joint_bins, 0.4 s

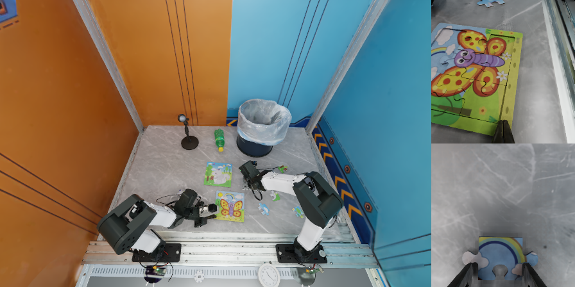R joints 35 103 53 -21 16 39, 321 -132 14, 42 -4 -91, -10 -99 0, 47. L joints -37 84 11 25 38 34, 149 65 19, 6 -81 -58, -100 -7 0, 0. Camera -122 48 897, 64 1 -77, 1 -100 -1

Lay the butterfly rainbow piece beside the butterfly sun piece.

128 129 129 128 129 129 102 129 129 129 128 128 129 0
